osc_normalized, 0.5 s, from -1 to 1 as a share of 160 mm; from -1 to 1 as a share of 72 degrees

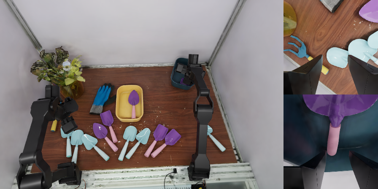R 646 -385 60, 64 -19 -74, 37 93 7, 35. L 268 338 175, 30 4 -95, -80 -53 -27, 37. Camera -111 -21 967, 53 -3 -84, -3 -100 1

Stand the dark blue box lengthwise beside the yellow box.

[-0.071, -0.073, 0.262, 0.027, -0.051, 0.006, 0.19, 0.000, 0.000, 0.000, 0.000, 0.000, 0.000, 0.13]
